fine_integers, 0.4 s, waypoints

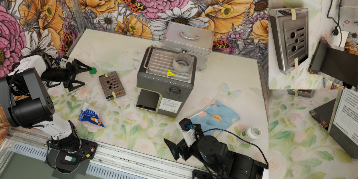R 116 -98 128, 53 66 -53, 78 -62 0, 96. L 273 337 142, 52 -68 -52, 33 -40 85, 96. Camera -130 11 771, 52 12 -84, 25 -97 1
11618,-9833,12790,-21892,-10575,-12144,9628,27254,33711,14191,20255,7092,3730,9603

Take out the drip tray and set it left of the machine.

done
